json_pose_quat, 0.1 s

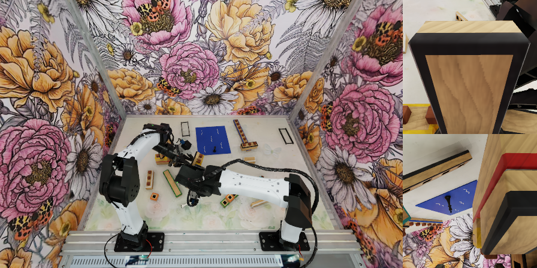R 245 42 173, 72 1 -69, 24 94 25, 39. L 275 88 185, -26 -84 -47, -96 27 6, 31. Camera -124 54 866, 64 -1 -77, -1 -100 1
{"right": {"position": [0.245, 0.042, 0.173], "rotation": [0.385, 0.161, 0.906, 0.071], "gripper": 0.039}, "left": {"position": [0.275, 0.088, 0.185], "rotation": [0.426, 0.528, -0.674, 0.293], "gripper": 0.031}}

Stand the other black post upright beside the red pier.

{"right": {"position": [0.239, 0.041, 0.180], "rotation": [0.392, 0.162, 0.903, 0.069]}, "left": {"position": [0.279, 0.090, 0.185], "rotation": [0.424, 0.530, -0.671, 0.298], "gripper": 0.000}}
